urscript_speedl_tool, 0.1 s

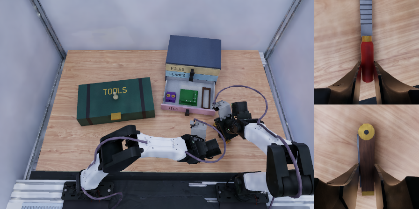R 284 956 425, -23 87 43, 88 0 47, 23. L 152 951 331, 22 82 53, 97 -13 -20, 19. Camera 974, -1 85 52, 100 1 0

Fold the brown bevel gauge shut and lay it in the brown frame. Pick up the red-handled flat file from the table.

speedl(in_tool([0.000, 0.000, 0.000, 0.00, 0.00, 0.00]), a=5) # right
rq_move(255) # right
speedl(in_tool([0.000, 0.000, 0.000, 0.00, 0.00, 0.00]), a=5) # left
rq_move(255) # left
